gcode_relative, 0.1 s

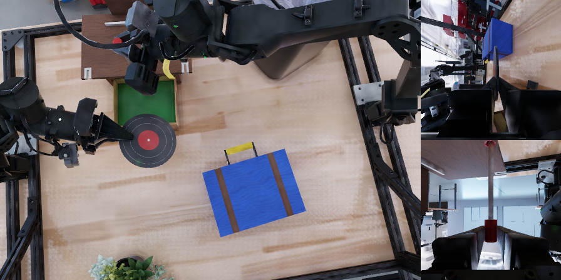R 166 124 231, 29 88 -37, -95 32 0, 17. L 11 151 146, -28 -91 -31, -7 34 -94, 4. Camera -121 -3 697, 17 -3 -98, -15 -99 0

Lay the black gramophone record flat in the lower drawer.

T1 G91 G1 X0.0 Y0.0 Z0.0 A0.0 B0.0 C0.0 S7.1
T2 G91 G1 X17.7 Y19.5 Z-4.0 A0.9 B0.1 C1.5 S0.0
